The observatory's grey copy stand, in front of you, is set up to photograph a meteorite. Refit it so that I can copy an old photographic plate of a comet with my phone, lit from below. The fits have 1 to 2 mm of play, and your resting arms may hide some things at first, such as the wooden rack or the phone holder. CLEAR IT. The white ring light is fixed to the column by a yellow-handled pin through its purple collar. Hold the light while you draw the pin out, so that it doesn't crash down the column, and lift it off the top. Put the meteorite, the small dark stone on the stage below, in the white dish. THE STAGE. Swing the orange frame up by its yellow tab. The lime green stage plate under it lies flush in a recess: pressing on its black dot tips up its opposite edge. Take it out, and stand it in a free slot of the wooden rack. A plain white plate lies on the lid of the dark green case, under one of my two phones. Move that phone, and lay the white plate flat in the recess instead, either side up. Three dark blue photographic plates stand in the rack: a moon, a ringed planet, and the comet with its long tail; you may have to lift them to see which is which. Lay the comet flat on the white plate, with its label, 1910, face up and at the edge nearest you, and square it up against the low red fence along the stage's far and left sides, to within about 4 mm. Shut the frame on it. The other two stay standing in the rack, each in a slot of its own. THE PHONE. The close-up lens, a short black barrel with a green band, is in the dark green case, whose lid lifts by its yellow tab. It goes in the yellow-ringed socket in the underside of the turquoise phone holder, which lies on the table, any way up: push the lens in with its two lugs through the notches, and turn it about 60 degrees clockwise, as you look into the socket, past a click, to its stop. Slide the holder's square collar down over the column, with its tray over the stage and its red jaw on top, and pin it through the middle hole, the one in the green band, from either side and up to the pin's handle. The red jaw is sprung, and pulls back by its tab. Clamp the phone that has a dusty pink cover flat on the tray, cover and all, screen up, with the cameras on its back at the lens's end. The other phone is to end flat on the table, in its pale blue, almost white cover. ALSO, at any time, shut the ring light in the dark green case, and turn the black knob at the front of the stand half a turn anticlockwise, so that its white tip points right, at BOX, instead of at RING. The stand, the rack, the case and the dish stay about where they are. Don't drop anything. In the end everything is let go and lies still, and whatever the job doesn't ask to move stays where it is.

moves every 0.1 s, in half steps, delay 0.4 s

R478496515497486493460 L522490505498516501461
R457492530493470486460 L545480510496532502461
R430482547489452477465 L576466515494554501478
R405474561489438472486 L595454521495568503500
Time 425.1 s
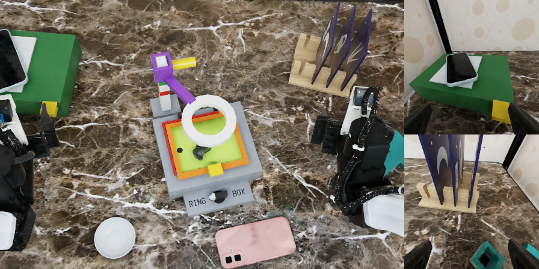C566 R579697346521544587598488482095 L414688341477519596597511521095

R386472559487426469493 L610454525490580503500
R379478549485420465500 L619464520487586504500
R376480538488418461500 L625470515484590503500
R373480528491416462500 L629472509484592503500
R373476517493414463500 L629468505484594503500
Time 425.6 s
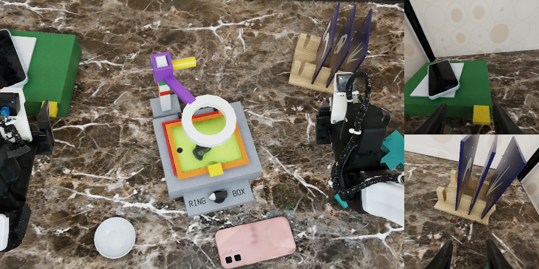C566 R570693353508546588597478503043 L424682343500519598599511498056

R374472510496412464500 L627466501484594503500
R374466501501412466500 L623474496482592504500
R374464492505412469500 L617478490482590504500
R375462480508410471500 L610482485483584502500
R378460472512410474500 L601484480485578501500
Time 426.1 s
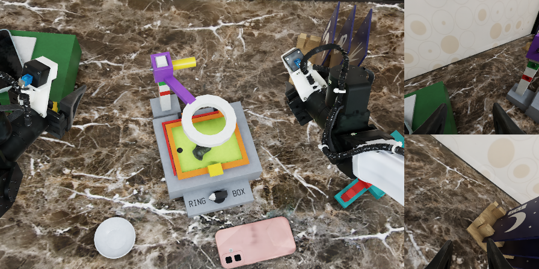C566 R549686362476551582578459548043 L445672350547525585585511449056

R383456465514412478500 L584488477485566501500
R389454458515414481500 L573488476487560500500
R400456453515420486500 L559488476488550499500
R409458450515426490500 L549490477488542497500
R425464450514436493500 L533496475489530496500
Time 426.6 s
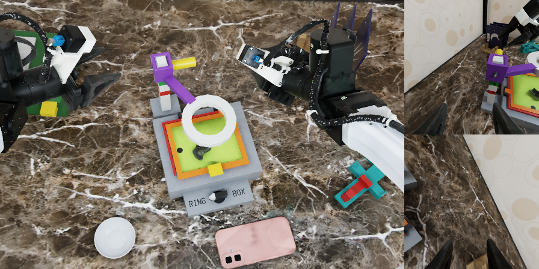C566 R527676363446553566536444575043 L464665354580531552551509415056

R432468451513442496500 L520500477492520497500
R445474455510452497500 L512500479494514496500
R453478463508460498500 L511496486496510495500
R466488472504472498500 L511494490497508495500
R476496478500482500500 L510492493498508496500
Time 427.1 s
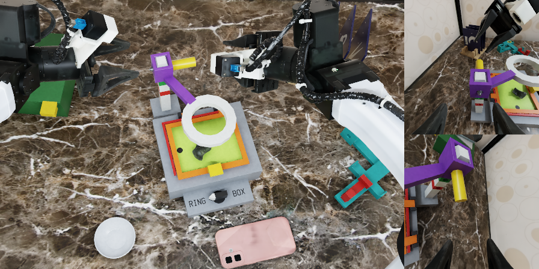C566 R511665358426551545498433574043 L472663353589534530530506405056

R483500484496488500500 L508494494498506496500
R485500487496490502500 L505496497
R486500489496492502500 L503498496
R485498492496492502500
R488498493498494501500
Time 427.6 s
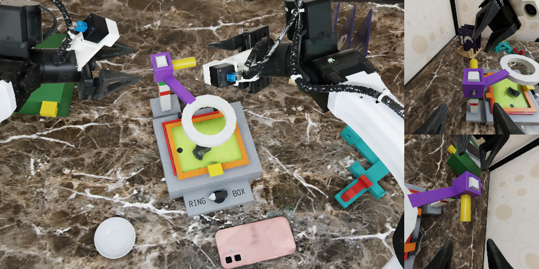C566 R506662354421550535485429568043 L473663352590534526527504404056

R491498495
R498500496
hold
hold
hold
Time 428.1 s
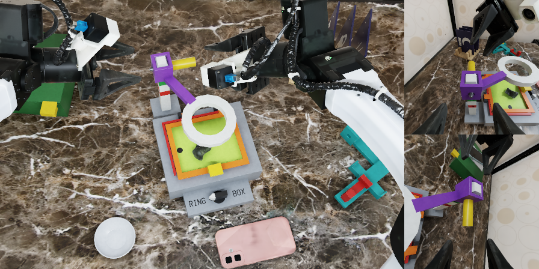C566 R504662353419550531483429569043 L474662351591533525525503403056

hold
R487506506501500502500 L513506505
R474514510 L529512508
R457526516501500506500 L547518515
R445532520502500508500 L556524520
R453524523502502508500 L544520523502494504500
R464514522503504505500 L529514524504492503500
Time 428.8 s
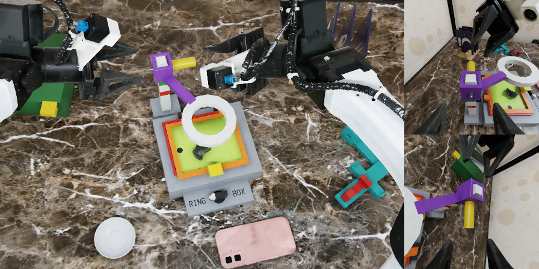C566 R504662353419550530482430569043 L475663351591533524524503403056

R475506521503506505500 L518510524504490503500
R477500522505506506500 L517506525505490502500
R485498520504506505500 L512504521504492503500
R491498518504506503500 L504502518504492503500
R497496517503506501500 L497498517504492503500
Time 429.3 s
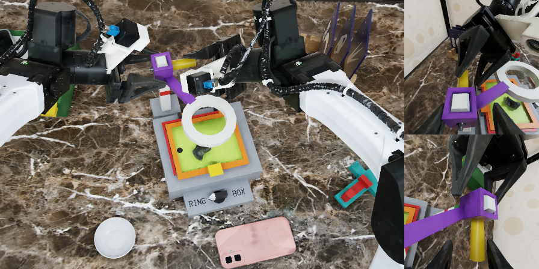C566 R495669354417549526481431569043 L485666351592533521522501402056

R498492514503506501500 L495496518505494502500
R500494513503506501500 L494496516505494502500
R501498511503506501500 L496498515505494502500
R500500509501506502495 L494500512504494503495
R501502506500504500495 L495500509503496501495
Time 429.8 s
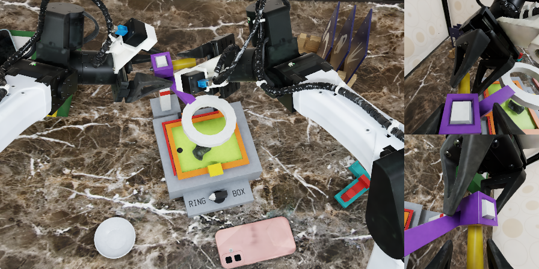C566 R492670355416547527483429569043 L487668352592534522523501403056

R501504502500502500494 L496500506500498500494
R500506500499500498494 L499500503500498500494
R499504498500500500494 L500500500500500500494
R499504498499500498494 L500500500500500500494
R501504497500500500494 L499500498500500500494
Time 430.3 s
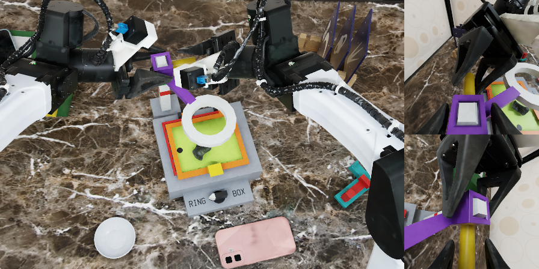C566 R492669357416546530485428568038 L487667354591534524525503403051

R501504497500500500494 L499500498500500500494
R501504497498500501494 L501500497500500500494
R503504496497500499494 L499500498500500500494
R501504497497500499494 L499500498500500500494
R502502499500500500494 L499500498500500500494
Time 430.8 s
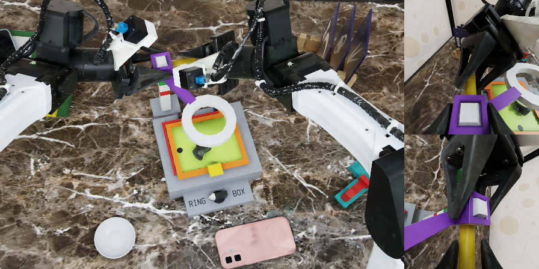C566 R492669357416546530485428568027 L487667354591534525525503403040

R502500499500500500494 L500500500500500500494
R500498500500500500494 L500500500500500500495
R500498500500500500495 L500500500500500500495
R500498500500500500495 L500500500500500500507
R500498500500500500507
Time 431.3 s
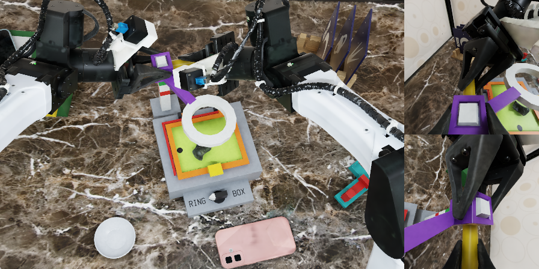C566 R492670356417546530485429569017 L487667354591534524525503403034

hold
hold
hold
R505498502
R510498502 L500500500501500497500
